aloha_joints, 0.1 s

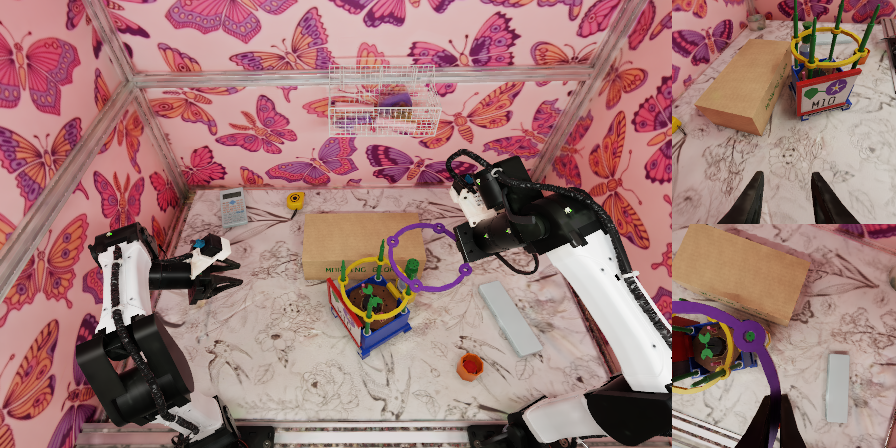R joints 25 83 103 -81 4 6, 291 -176 309, 47 16 -87, 32 -95 0, 8. L joints 27 89 77 -91 60 111, 273 278 235, 29 -83 -48, -95 -29 -8, 35. Camera -128 62 880, 64 1 -77, 0 -100 -1
[0.475, 1.548, 1.347, -1.595, 1.051, 1.933, 0.38, 0.435, 1.447, 1.803, -1.406, 0.062, 0.100, 0.08]

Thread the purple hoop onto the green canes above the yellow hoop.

[0.476, 1.548, 1.348, -1.670, 1.053, 1.936, 0.37, 0.591, 1.601, 1.892, -1.360, 0.072, 0.119, 0.00]
